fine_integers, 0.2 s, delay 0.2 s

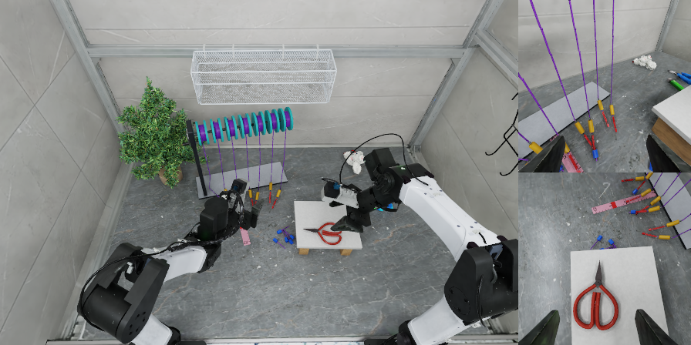R 307 -142 183, 7 61 -79, 99 -11 0, 70. L 385 92 163, 82 -51 -25, -53 -85 1, 79. Camera -120 71 895, 64 -1 -77, -1 -100 0
30705,-14208,18300,-19491,-17458,-6751,6976,38531,9165,16258,21643,-6121,16666,7857

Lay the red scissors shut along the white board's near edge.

done
